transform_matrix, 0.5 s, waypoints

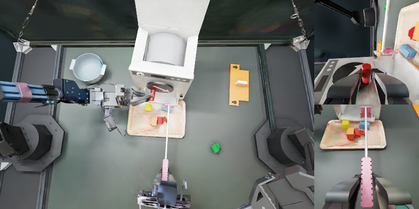R -92 -19 78, 75 -6 -66, -7 -100 1, 18. L 152 32 127, 3 -99 -11, 1 11 -99, 16. Camera -5 0 703, 22 2 -98, 1 -100 -1
right matrix: 0.661 -0.072 0.747 -0.092 -0.040 -0.997 -0.060 -0.019 0.749 0.010 -0.662 0.078; gripper: 0.018
left matrix: -1.000 0.015 0.027 0.152 -0.025 0.106 -0.994 0.032 -0.017 -0.994 -0.105 0.127; gripper: 0.016

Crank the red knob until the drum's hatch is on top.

right matrix: 0.661 -0.066 0.748 -0.091 -0.038 -0.998 -0.054 -0.020 0.750 0.008 -0.662 0.082; gripper: 0.000
left matrix: -1.000 0.015 0.027 0.153 -0.026 0.097 -0.995 0.029 -0.018 -0.995 -0.097 0.130; gripper: 0.000
